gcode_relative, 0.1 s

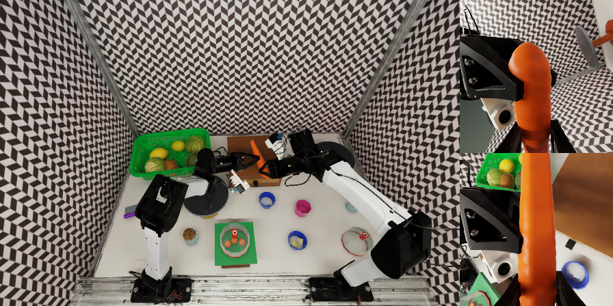R 342 -63 239, 34 63 -70, 51 -75 -43, 31. L 381 -31 253, 9 -99 14, 52 -8 -85, 28. Camera -111 55 892, 63 1 -77, 0 -100 -2

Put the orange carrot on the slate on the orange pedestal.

T1 G91 G1 X0.1 Y0.0 Z0.4 A0.0 B0.0 C0.0 S0.0
T2 G91 G1 X0.0 Y0.0 Z0.0 A0.0 B0.0 C0.0 S50.8
